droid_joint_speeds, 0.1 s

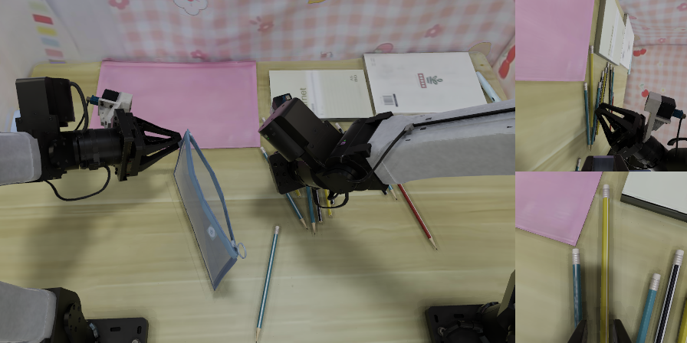R joints 53 104 56 -13 19 29, 287 -18 33, 53 18 -83, 32 -95 0, 21. L joints 3 86 32 2 62 -43, 297 179 100, 34 -86 -38, 15 -34 93, 16. Camera -52 59 596, 50 -3 -87, -4 -100 1

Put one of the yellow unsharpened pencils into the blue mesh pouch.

[0.00, 0.01, -0.07, 0.08, 0.00, 0.00, 0.76, 0.00, 0.00, 0.00, 0.00, 0.00, 0.00, 1.00]
